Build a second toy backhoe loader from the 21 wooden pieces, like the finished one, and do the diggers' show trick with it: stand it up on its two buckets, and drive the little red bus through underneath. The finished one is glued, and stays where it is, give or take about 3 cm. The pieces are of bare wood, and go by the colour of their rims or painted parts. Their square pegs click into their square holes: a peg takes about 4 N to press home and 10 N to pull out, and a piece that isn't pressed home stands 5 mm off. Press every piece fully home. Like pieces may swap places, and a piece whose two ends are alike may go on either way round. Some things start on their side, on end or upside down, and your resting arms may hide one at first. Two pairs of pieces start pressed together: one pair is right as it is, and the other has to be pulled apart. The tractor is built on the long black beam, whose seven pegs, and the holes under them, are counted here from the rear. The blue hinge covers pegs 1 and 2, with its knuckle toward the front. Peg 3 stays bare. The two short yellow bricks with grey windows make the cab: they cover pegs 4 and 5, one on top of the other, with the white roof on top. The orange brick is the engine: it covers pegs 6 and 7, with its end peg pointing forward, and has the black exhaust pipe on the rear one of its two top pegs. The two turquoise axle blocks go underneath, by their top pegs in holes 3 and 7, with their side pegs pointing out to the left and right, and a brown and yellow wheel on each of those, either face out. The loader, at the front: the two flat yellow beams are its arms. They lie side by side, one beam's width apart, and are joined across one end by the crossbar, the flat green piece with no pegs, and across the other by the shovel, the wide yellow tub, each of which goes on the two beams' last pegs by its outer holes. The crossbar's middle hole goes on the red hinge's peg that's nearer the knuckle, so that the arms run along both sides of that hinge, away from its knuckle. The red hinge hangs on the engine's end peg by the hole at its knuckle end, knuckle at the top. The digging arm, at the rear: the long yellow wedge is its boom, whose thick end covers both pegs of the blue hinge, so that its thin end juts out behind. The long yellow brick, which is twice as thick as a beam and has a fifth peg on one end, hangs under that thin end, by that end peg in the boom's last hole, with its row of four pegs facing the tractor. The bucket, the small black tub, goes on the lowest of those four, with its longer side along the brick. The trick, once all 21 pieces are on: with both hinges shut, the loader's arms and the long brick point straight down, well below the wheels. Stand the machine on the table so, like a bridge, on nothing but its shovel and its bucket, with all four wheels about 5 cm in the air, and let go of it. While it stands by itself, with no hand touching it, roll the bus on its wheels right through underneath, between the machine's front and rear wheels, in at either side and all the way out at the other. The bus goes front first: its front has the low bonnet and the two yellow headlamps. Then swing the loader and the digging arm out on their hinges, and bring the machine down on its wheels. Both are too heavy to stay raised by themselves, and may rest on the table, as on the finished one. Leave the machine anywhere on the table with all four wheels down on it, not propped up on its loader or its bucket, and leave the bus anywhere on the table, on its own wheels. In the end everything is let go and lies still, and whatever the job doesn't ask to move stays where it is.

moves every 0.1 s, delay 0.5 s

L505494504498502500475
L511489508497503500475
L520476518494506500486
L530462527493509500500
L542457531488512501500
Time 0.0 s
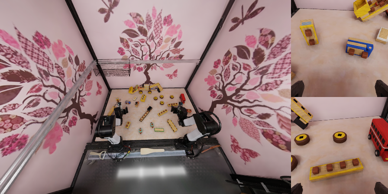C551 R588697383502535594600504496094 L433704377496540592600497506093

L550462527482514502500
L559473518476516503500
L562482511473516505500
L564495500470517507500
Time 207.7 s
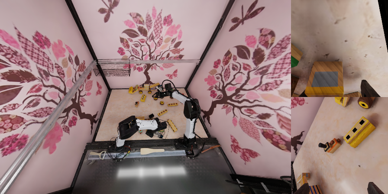C551 R516680403419557515554560559075 L507714312475596508453495412054

R453530488528483480500 L484449528504472487500
R469537494519490485500 L473456538505464484500
R482540501513496490500 L472460543506460482500
R492532506508500494500 L472465539507460482500
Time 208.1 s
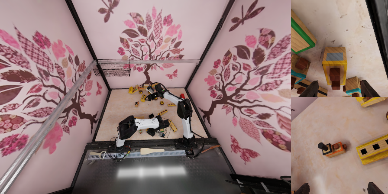C551 R495684398427566516544529585075 L511702313476597508454496411054

R496524508506502497500 L471469536507460482500
R498517504504502498500 L469471533508460481500
R500513502502502498500 L468471533509459480500
R501511501502502498500 L467470532511459479500
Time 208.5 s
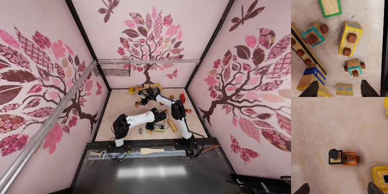C551 R481693391433572516531507595075 L505690321484598506478502402054

R502510500501502497500 L467469531512459479500
R502511499501502497500 L466470529513459479500
R502511499500502497500 L465470527514459479500
R502511499500502497500 L463470524515459479500
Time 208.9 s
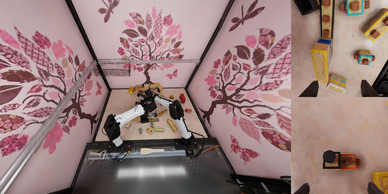C551 R479698393434572520530501595075 L490682332496600507526508404054

R502511499500502497500 L462470522516459479500
R502511499500502497500 L464470519516461480500
R502511499500502497500 L466469517517463482500
R502510499500502497500 L475481516515472485500
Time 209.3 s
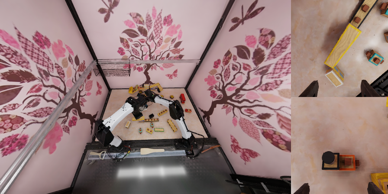C551 R479698393433572520530501595075 L476675339506598516565509424054

R501508498 L482492516513479488500
R500504498 L492501515511488492500
R499502498 L498502517511494494500
R498500498 L502494518511497495500
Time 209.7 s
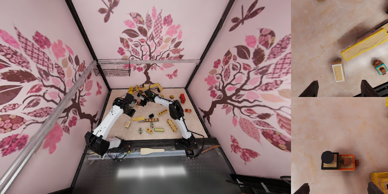C551 R479699394434572521531500595075 L461670341510595530591503458054

R498500497 L503488518512498495500
R498500497 L503484518512498496500
R498500497 L503484516511499496500
R498500497 L502485515510499497500
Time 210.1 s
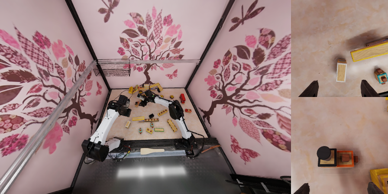C551 R480701394436574522532499595075 L456674340510594533597499474054

R498500497 L502485514510499497500
R498500497 L502485514510499497500
R498499498 L502485514510499497500
R497499498 L502485514510499497500
